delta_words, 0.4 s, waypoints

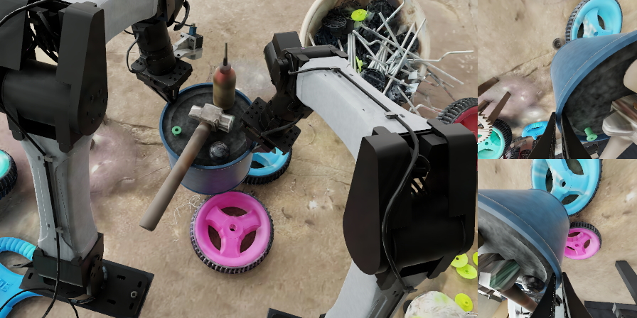R 87 597 309, -27 96 -3, 81 21 -54, 10. L -84 604 419, 13 98 -13, 82 -18 -54, 9. Camera 857, 9 90 42, 100 -10 0

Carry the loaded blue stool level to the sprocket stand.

R left 136 down 40 away 35 cw 6 close 10 L left 121 down 34 away 50 tipaway 2 cw 5 tipright 1 close 9
